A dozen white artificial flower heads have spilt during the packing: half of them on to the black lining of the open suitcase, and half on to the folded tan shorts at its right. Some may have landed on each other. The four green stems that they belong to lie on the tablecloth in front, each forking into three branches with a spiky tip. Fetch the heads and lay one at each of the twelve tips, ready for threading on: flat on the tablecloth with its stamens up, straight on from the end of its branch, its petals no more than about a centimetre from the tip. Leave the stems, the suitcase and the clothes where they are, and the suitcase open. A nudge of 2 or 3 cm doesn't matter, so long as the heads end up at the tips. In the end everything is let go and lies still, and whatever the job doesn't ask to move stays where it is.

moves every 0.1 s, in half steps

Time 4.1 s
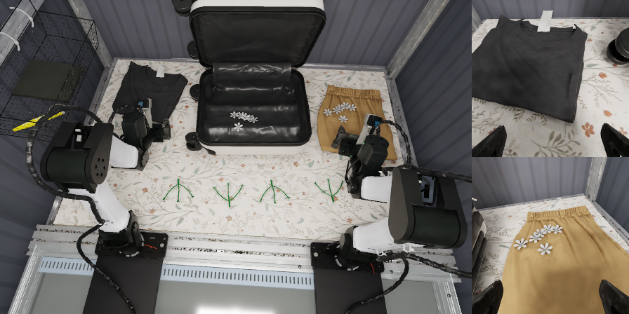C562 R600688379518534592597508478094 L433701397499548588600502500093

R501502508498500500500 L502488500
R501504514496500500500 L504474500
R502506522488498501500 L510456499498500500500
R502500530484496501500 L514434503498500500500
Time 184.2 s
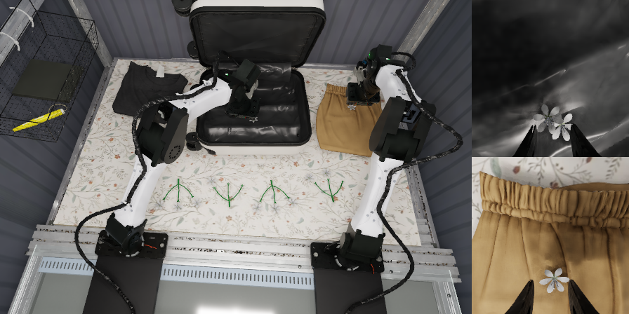C562 R609703418500595531600501495034 L518703403530591527592479468034

L499490518508496499500
L497492518508496499500
L497492518506496500500
L497492518506496500500
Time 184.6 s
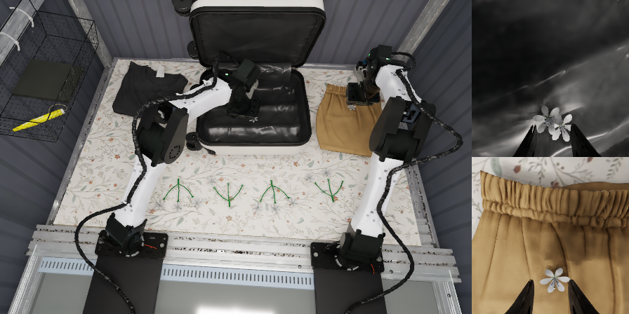C562 R609703418500595531600501495034 L518703403530591528592479468034

L497492516506498500500
L497492516506498500500
L497492516506496500500
L497492516506496500500
L497492516506496500500
L497492516506498500500
L497492516506498500500
L497492516506496500500
R504504500 L495496516506496500500
R508508499498502500500 L493502517506496502500
R508514499 L491510517504498504500
R508518499496502500500 L491518515502498504500
R506518496 L491522515502496506500
R504514498 L493518515502498506500
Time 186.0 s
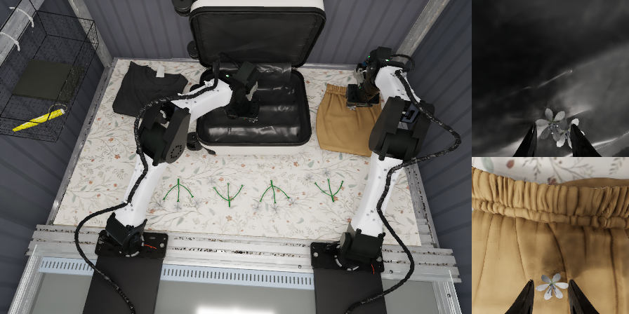C562 R610705418500596529600502495034 L517706403529592527593480469034

R504512498496500500500 L495510516504498504500
R504512498 L495506514
R504512498 L495508512
R502510494 L495510512
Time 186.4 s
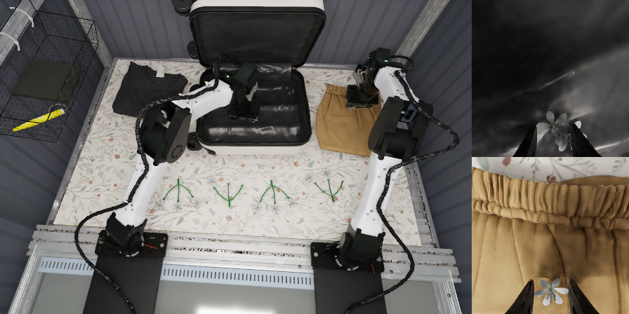C562 R610707418500596528600502495034 L517707403529592527593480469034

R499514492496500500500 L495510512
R499522488492500503500 L495510512
R499526486492500503500 L495510514
R497528484492500503500 L495510514
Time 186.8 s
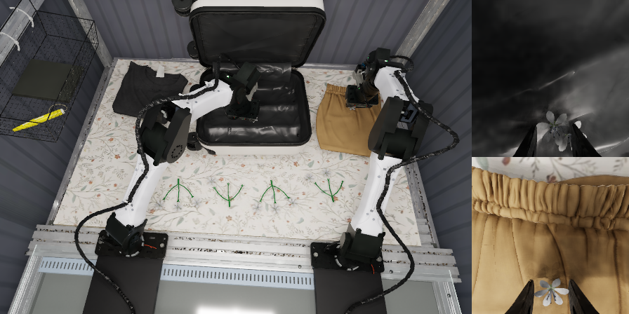C562 R610707418500596528600502495034 L517707403529592527593480469034

R497528484492500503495 L495510512
R499526484492500503495 L495510512
R497528484492500503494 L495510512
R495528484492500503494 L495510512
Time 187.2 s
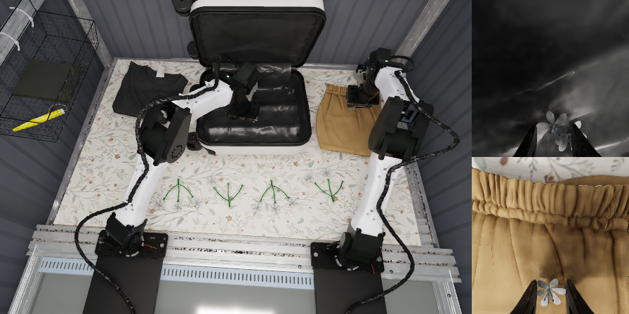C562 R611707418500596528600502494028 L517707403529592527593480469034

R495526484492500503494 L495510512
R493528484492500503494 L495510512
R493526484492500503494 L495510512
R493526484492500503494 L495510512
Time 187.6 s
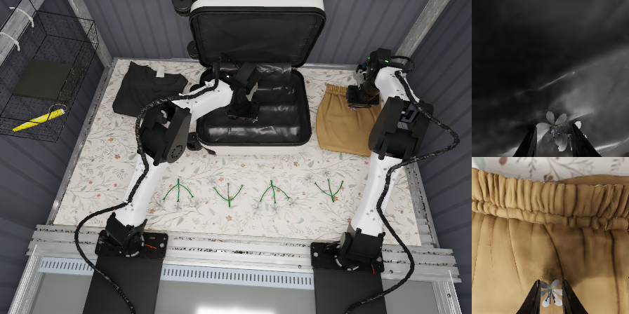C562 R611707418500596528600502494022 L517706403529592527593480469034

R493526484492500503495 L495510512
R493526484492500503495 L495510512
R495516488494500502507 L495510512
R495506490 L495510512
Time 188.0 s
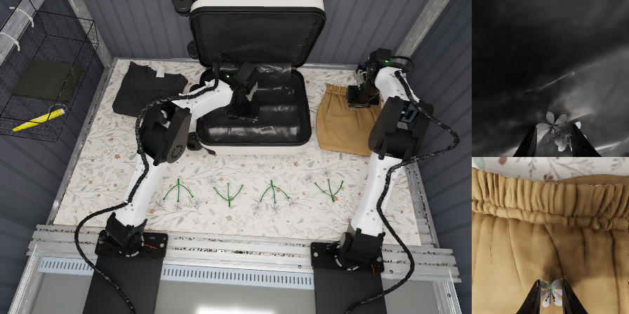C562 R611707418500596528600502494022 L517706403529592527593480469034

R495500492 L495510512
R496494494496500500500 L495510512
R498488498 L495510512
R500482498 L495510510
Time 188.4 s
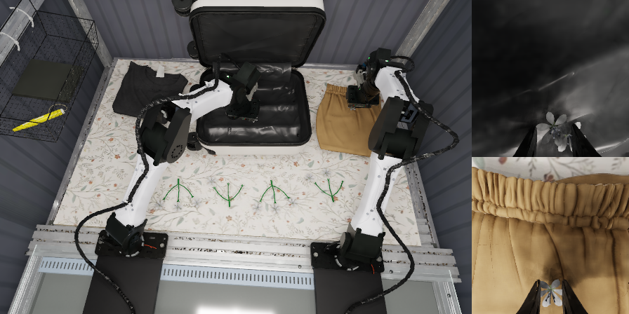C562 R611707418500596527600502494022 L517706403529592527593480469034

R502478502502500500500 L495510510
R500476504 L495510510
R500478506 L495510510
R500478506 L495510510
R500476506 L493510511
R500478506 L493510511
R500478506 L495510510
R500476506 L495510510
R500476506 L495510510
R500476506 L493510511
R500478506 L493510511
R500478506 L493510511
R500478506 L493510511
R500478506 L493510511
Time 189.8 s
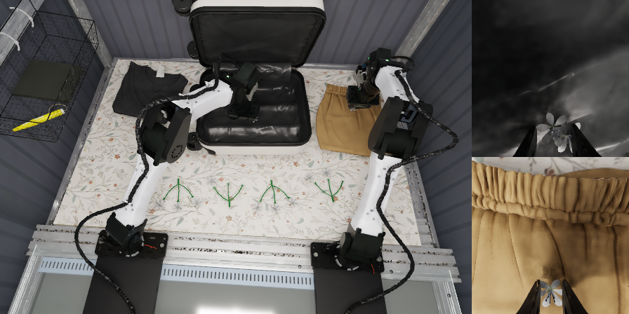C562 R611707417499597526600502494022 L517706404529592527593480469034

R500478506 L495510508
R501478508 L495510508
R500480506 L493510509
R500482506 L495510508
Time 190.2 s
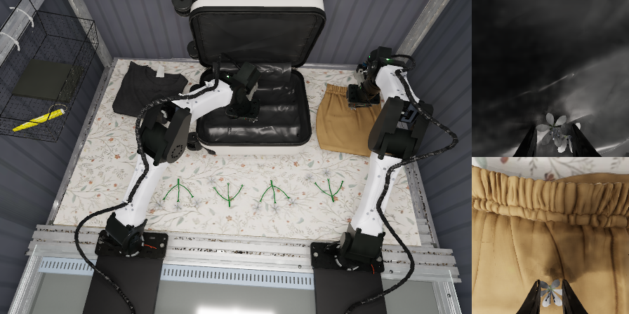C562 R611706417499596527600502494022 L517706404529592527593480469034

R500486502 L495510508
R500486502 L495510508
R500486502 L493510509
R500486502 L493510509
R500486502 L493510509
R500486502 L493510509
R500488502 L493510509
R500488504 L493510509
R500488502 L493510509
R500488502 L493510509
R500488502 L492510507502498504495
R500488502 L492510507500498504495
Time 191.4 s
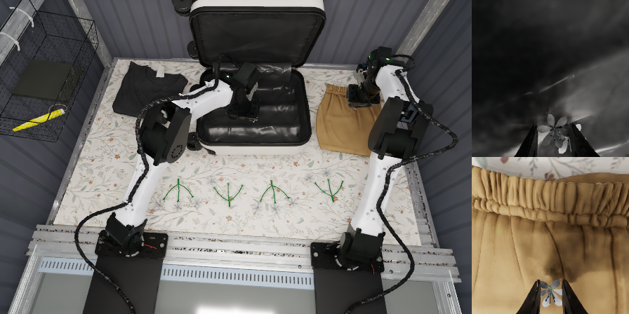C562 R611706417499596526600502494022 L517706404528592528593481469031

R500488502 L494510506500498504494
R500488502 L496510504500500502494
R502488502 L496510502500500502494
R502492502 L498510500498500500494
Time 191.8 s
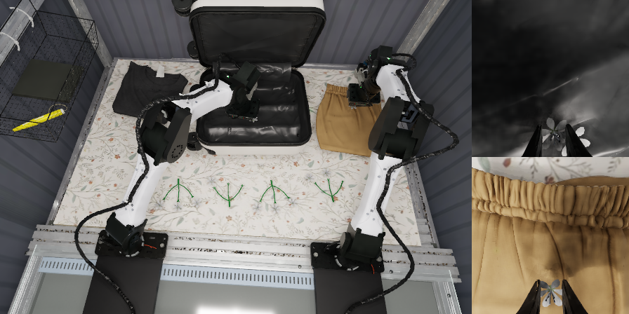C562 R611705418500596527600502494022 L517706405527592529593482469023

L498510500498500500494
L498510498498500500494
L498510498496500500495
L498510498496500500495
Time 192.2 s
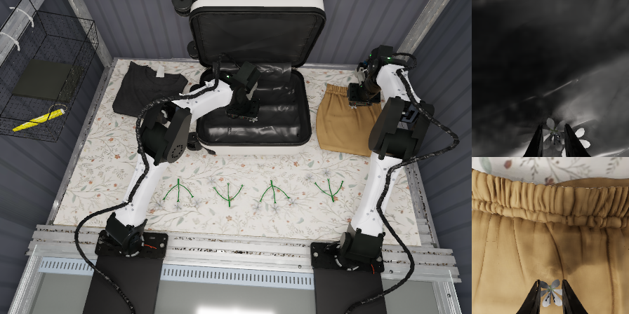C562 R611704418500596528600502494022 L517706405527591530593482469022

L502488496496500502507
L508466493
L506456494
L503450488
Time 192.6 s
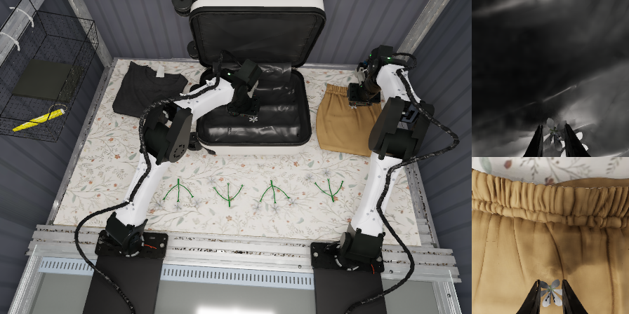C562 R611704418500596528600502494022 L517705407526592530594483470022

L503450484
L503452482
L503460482
L503466482
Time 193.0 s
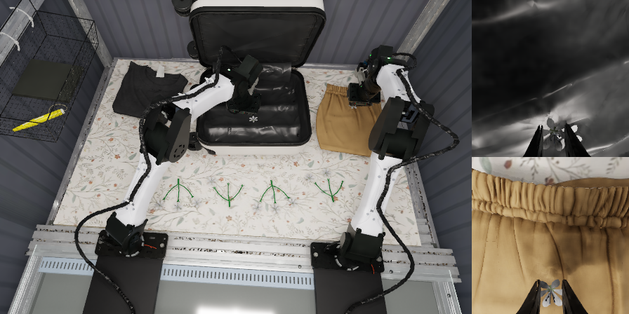C562 R611704418500596528600502494022 L517702407526592530594484470022

L505470484
L505470484
L507470485
L507468485
L507468485
L507468485
L507468485
L507468485
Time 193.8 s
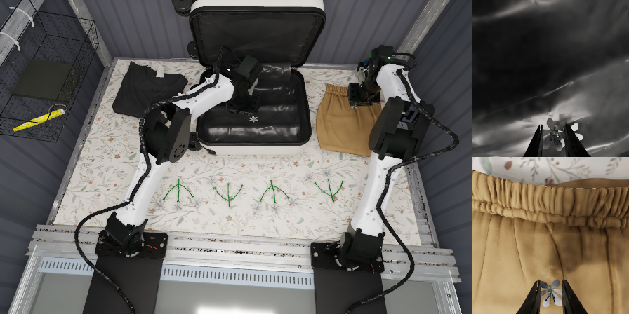C562 R611704418500596528600502494022 L517702406525592529594484470022

L507468485
L507470487
L509468489
L509468491
L509468491
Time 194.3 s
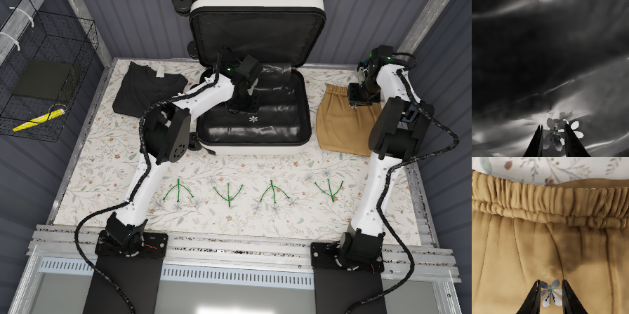C562 R611704418500596528600502494022 L517702406525593529594484470022

L509470491
L509472489
L509472489
L507472491
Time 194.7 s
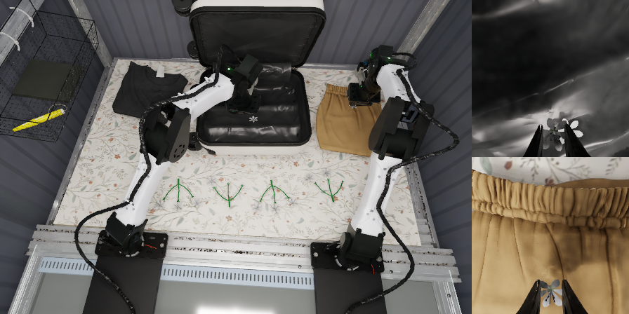C562 R611704418500596528600502494022 L516702406524593528594484470022

L506474494
L508472493
L506474496
L506474496
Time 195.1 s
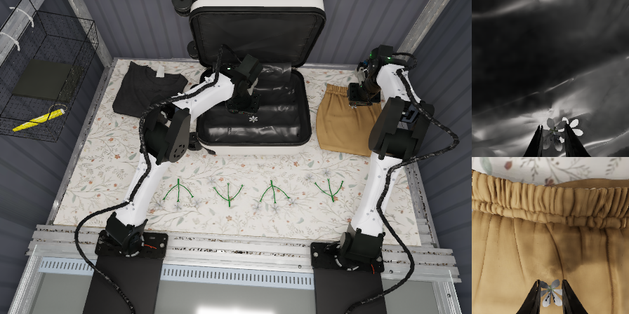C562 R611704418500596528600502494022 L516702406524593528594484470022

L506476496
L506474496
R498490498 L503462490
R498478494 L501450484
R494472478 L498428466
R491468463 L495406452504500494500
R488468445 L489394435508498493500
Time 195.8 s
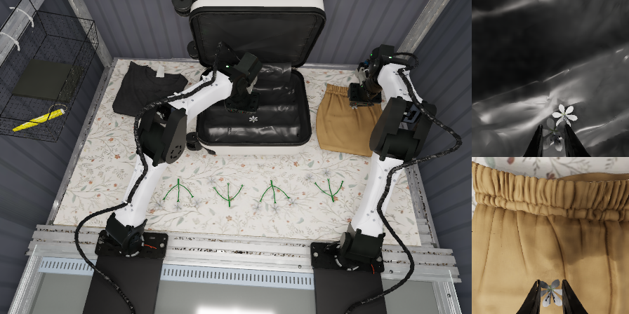C562 R610702415499596527600502494022 L515696402525593528594484470022

R488468441500502500500 L487398425508496495500
R488476449 L485416427508494499500
R486486447502506498500 L481430429512492501500
R486496439502508498500 L474442424514488503500
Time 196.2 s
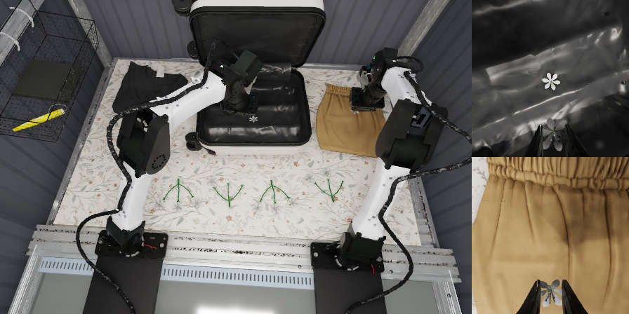C562 R608698405499597526600502494022 L513684391524592532594485471022

R485496431500510498500 L470446420516486503500
R491492455504508498500 L482448449516488499500
R491492455504510496500 L482452451520488499500
R488500445502512496500 L478462445520486501500
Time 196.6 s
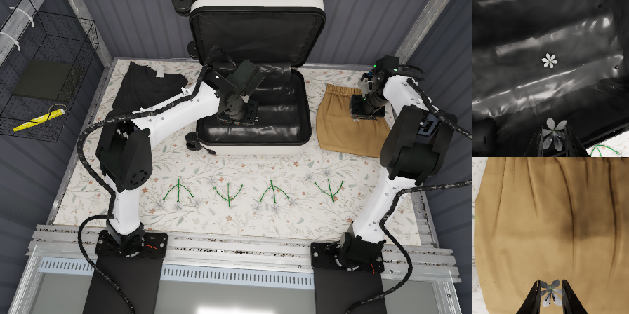C562 R606696396500596527600503491022 L511678380521590539596489473022

R482506423498514496500 L467470426520482503500
R488502443500512496500 L478468445518486501500
R490502445502514496500 L480476447522484498500
R490508439502516496500 L474492444524482500500
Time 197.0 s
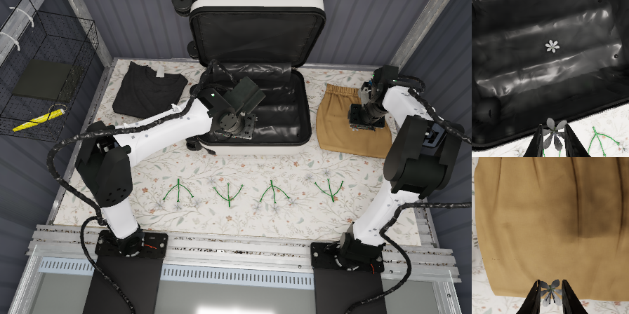C562 R603696386500596527599503486022 L508675369518587546597493477022

R484516419498518496500 L463508429524480502500
R488510439498514496500 L474500448520484501500
R490510447500514494500 L479508461522482498500
R492516440498514494500 L478526468524480498500
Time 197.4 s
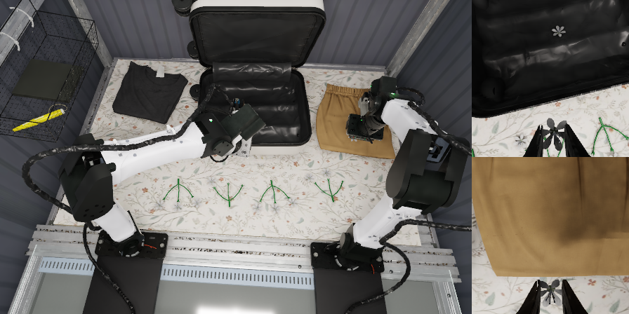C562 R600696377502596526598503481022 L505678359513583554598497481022

R486526421496516496500 L468550452524480502500
R492520438496514496500 L477534464520484501500
R492520444498514496500 L484532477522484496500
R492526442498512494500 L485538487524482494500
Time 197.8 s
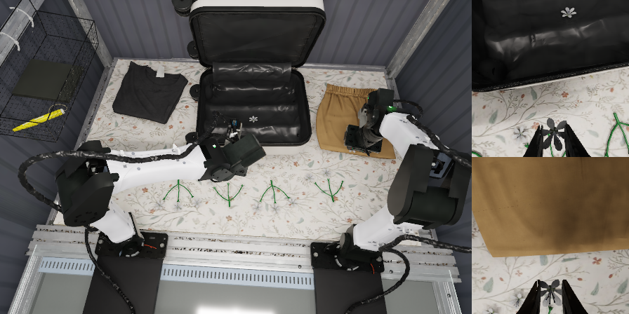C562 R598698367504597525597503476022 L502687352508580560599501486022

R489532435496512496500 L481550483522482496500
R491532436496512496500 L483556483520486499500
R494530448498512494500 L487552493518486497500
R497532452498510494500 L488556497516488499500
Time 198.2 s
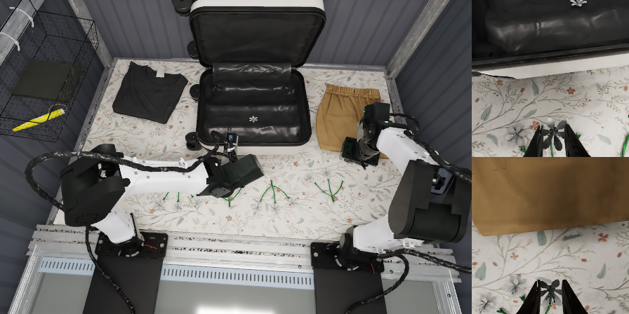C562 R596701358504597524596502472022 L501695349505576565600501490022

R500528466498508494500 L488540499512490501500
R502526474498506496500 L490532499510492501500
R502526478498506496500 L488526501510494501500
R500528474498504496500 L484532499508494503500
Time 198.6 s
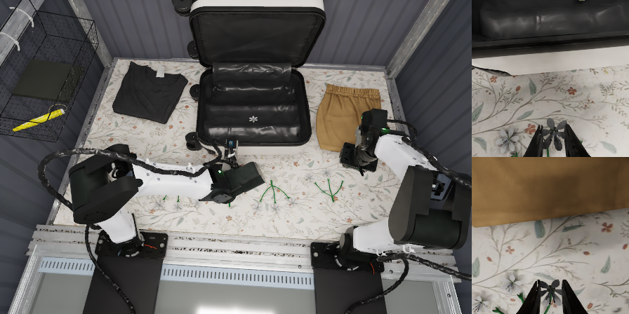C562 R595703355505597524596502471022 L501699348505573568600500493022

R500526474498504496500 L480534495506496506500
R500524478498504496500 L482528497506496504500
R501522480498504496500 L482526497506496504500
R501524480498504496500 L484526497504496506500
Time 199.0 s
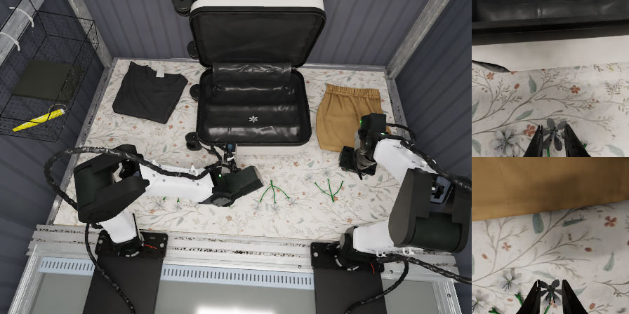C562 R595705354505597524596502470022 L501703348505573568600499493022

R501526480496504496500 L482528495504496506500
R501522482496504496500 L482524495504498506500
R503520484496504494500 L480518495504498506500
R503518484496502494500 L480514497504498506500
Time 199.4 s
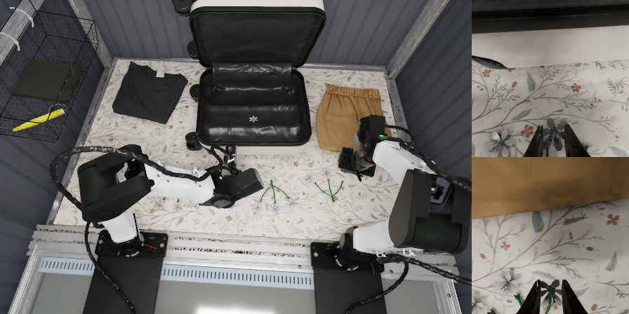C562 R595706353505597525595502470022 L501704348505573569600499494022

R503518484496502494500 L482512497505498508500
R503518484496504496500 L480512497503498508500
R503518484496504496500 L478512496503498508500
R505518482496504496500 L480512497503498508500
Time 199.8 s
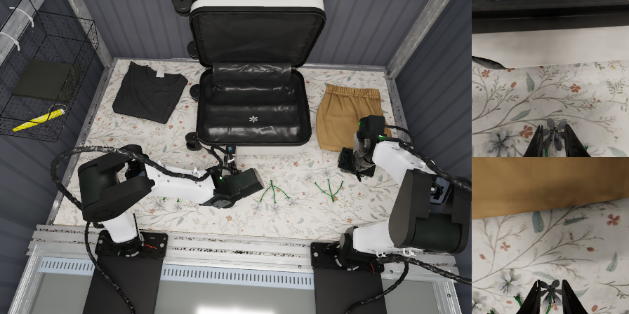C562 R595706353505597525595502470022 L501705348505572569600499494022

R505516482494502496500 L480512497503498508500
R503516482494502496500 L480512497503498508500
R503516484496502496500 L480512497503498508500
R503516484494502496500 L480512497503498508500
R503516484496502496500 L482510497503498508500
R503516484496502496500 L486506497502498506500
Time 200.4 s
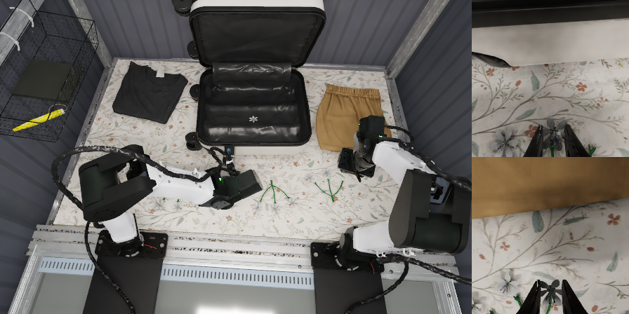C562 R595706353505597525595502470022 L500706348503572569600501494022

R505516484494502496500 L492502499
R503516482494502496500 L494502498
R503516482494502496500 L494502498
R503516482494502496500 L494502498
R503516482494502496500 L494502498
R503516482494502496500 L494502496
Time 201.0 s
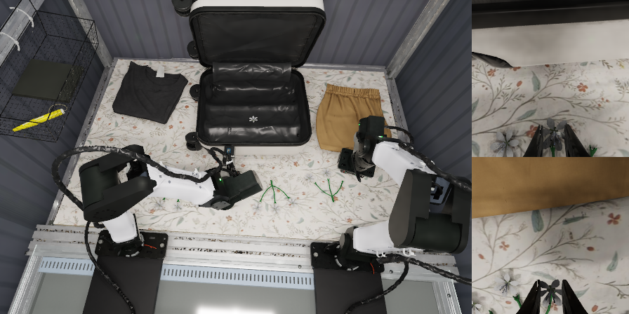C562 R595706353506597525595502470022 L500706348503572570600501494022

R503514484496502496500 L494502496
R503510490 L494502498
R502504498 L494502498
L494502498
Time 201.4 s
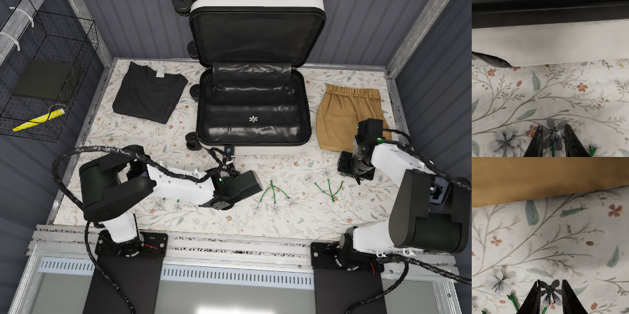C562 R595708351507597523595500470022 L499706348503571570600501495022

L494502498
L494502498
L494502498
L496502498
L496502498
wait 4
R502506504 L504506502500500498500
R505510508502500500500 L506512504
R502516506 L506520504
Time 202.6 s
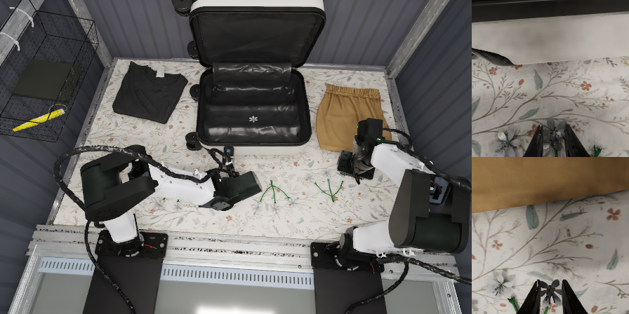C562 R595708352508597525595500469022 L499707348502572570600503495022

R502524502 L506524504
R502526498 L504522504
R502524500 L506518504
R502518500498500500500 L506512504
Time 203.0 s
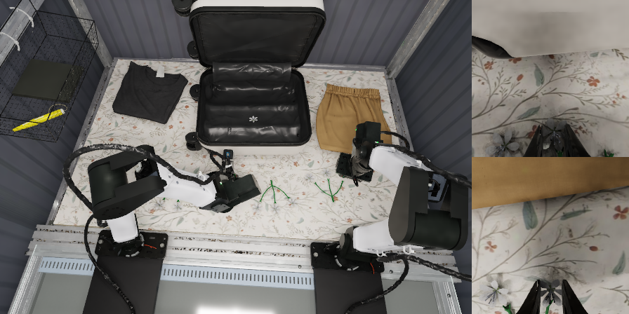C562 R595711352508597525595500469022 L498711348501572570600504495022

R502516500 L506510504502500496500
R502512498496500500514 L506506504500500498514
R502510498496500500513 L508502505500500498513
R502508498496500500508 L506500504500500498508
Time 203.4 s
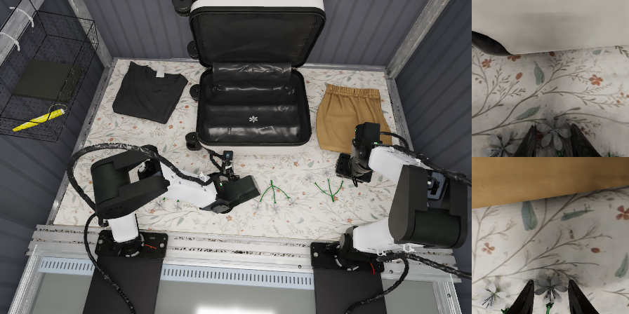C562 R595712352508597524595500469034 L498712348501572570600504495034

R502508498 L508498503
R502508498 L508498503
R502508498 L508496505
R502502498 L508484503
R502496498 L508468505
R504488498 L511444507500502496500
R504478498 L513418511498502494500
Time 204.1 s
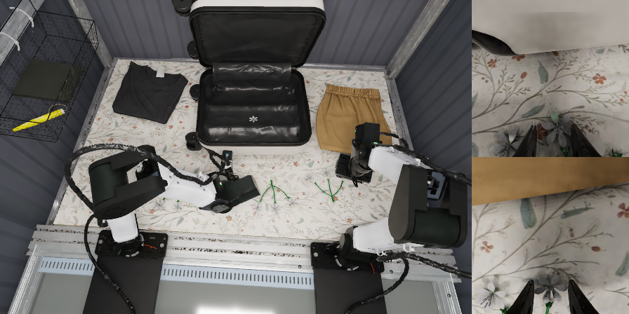C562 R595712351507597523595500469034 L497710347500572569600506495034

R508470497 L523394516495506490500
R510462501 L524388520489508491500
R510460503 L515404517485510493500
R514460501502498500500 L513412515482514497500
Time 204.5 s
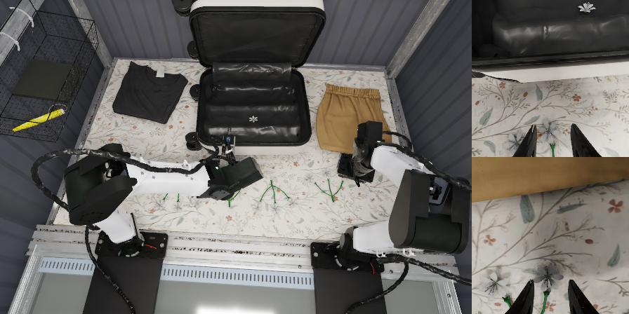C562 R595709350508597523595500469034 L499695351503573568600501494034

R516460497 L513414515480516497500
R518458497500494500500 L520408521478518496500
R512466499502494500500 L517428515481516493500
R510466497502492502500 L522432520481518493500
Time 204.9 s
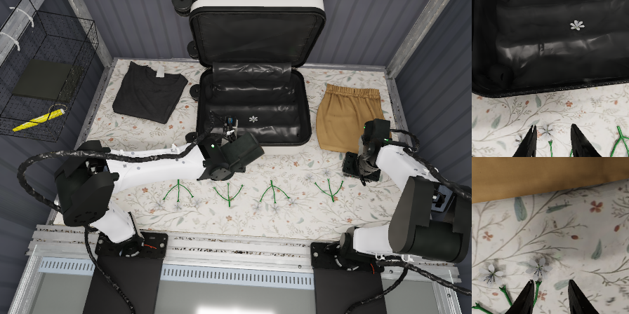C562 R598705349508597522595499469034 L501684355506578562600500490034

R512464493500492502500 L524436530477520494500
R516456493500492502500 L531422546477520490500
R516452495502490502500 L541438561477522490500
R514454493502490504500 L541468563473526492500
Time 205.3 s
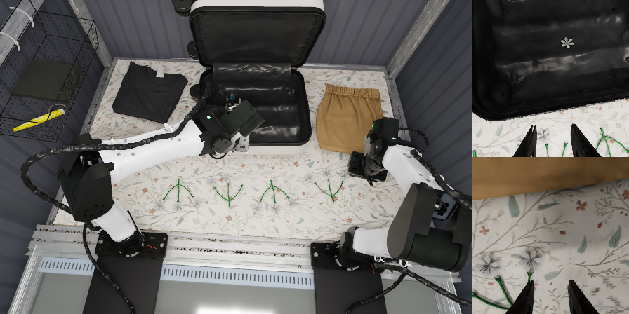C562 R601701347509597522596498471034 L504674365511582556599496486034

R513458489502490504500 L543488565471528494500
R511460489500490504500 L545504567473526492500
R511462491502490504500 L549508567475526490500
R510460493502490504500 L551514564477526488500
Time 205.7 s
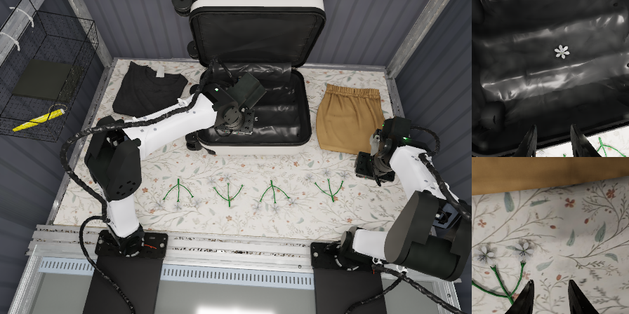C562 R604697345508597522596498473034 L508678377514589544598494481034

R506468496502492504500 L541506543485522487500
R506468496502492504500 L539510541487520485500
R506470496502492504500 L539516545487520485500
R510466495502492504500 L547522565487520483500
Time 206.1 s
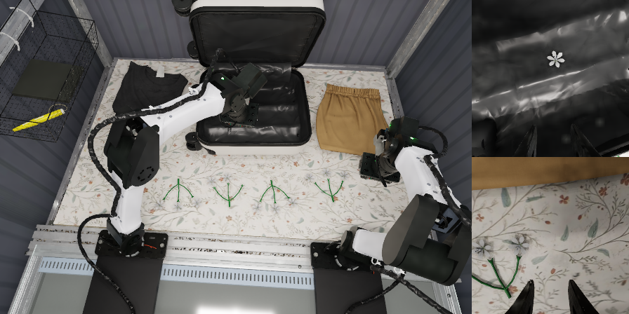C562 R605695343508597521597498475034 L512683384518592535597491475034

R510464495504492504500 L543534569489516485500
R510464495504494504500 L541540563489516487500
R506468496504494504500 L538526547493514486500
R504468498504494504500 L537518543497514484500
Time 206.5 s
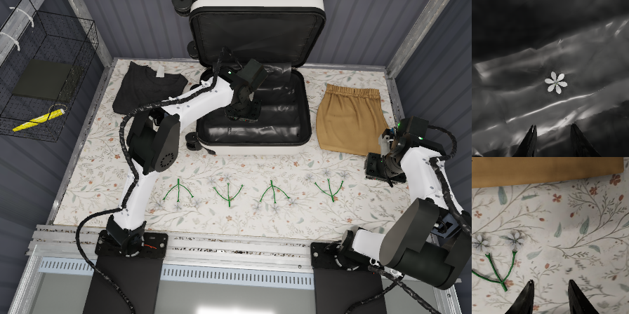C562 R607692342508597522597498475034 L515694393519594529596489473034

R504470500504494504500 L533512538499510486500
R504472500504496504500 L531508540501508486500
R502474502504496504500 L529500534503508486500
R502476502504496504500 L526498530503506486500
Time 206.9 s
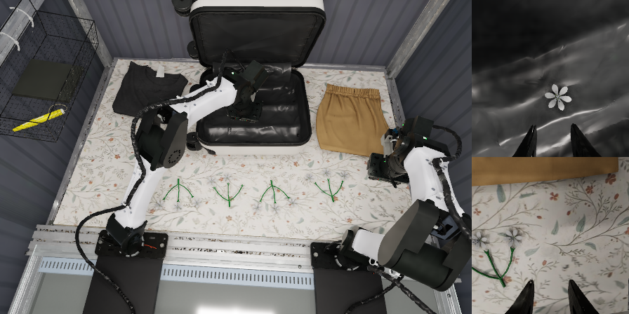C562 R608691341507597521597498476034 L516699396519595527595489472034

R502476502504496504500 L526492530505506486500
R502476504506496504500 L528490532505506484500
R500476504506496504500 L526492530505506486500
R500476504506496504500 L524490528505506486500
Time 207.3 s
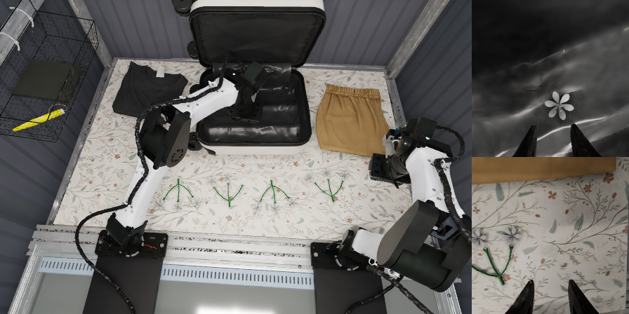C562 R609690340507597521597498476034 L517701398519595526595489472034

R500476506506496504500 L524490530505506486500
R500478506506498504500 L524490530505504486500
R500478506506498504500 L524490530505504484500
R500478506506498504500 L524486524505504486500
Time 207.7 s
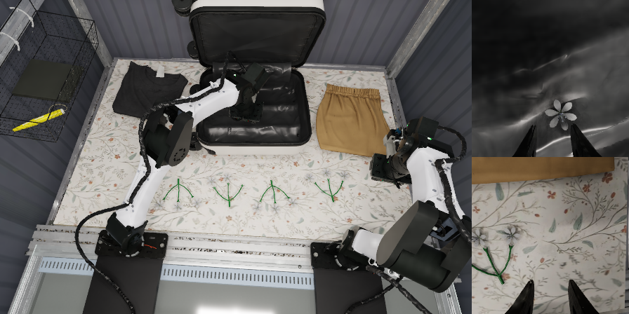C562 R609690340507597521597498476034 L517704399519595526595489472034

R500478506504496504500 L522480522505506486500
R498478506506496502500 L522478520505506486500
R499480508506496502500 L522476520505506486500
R496482506504498504500 L522476520505504486500
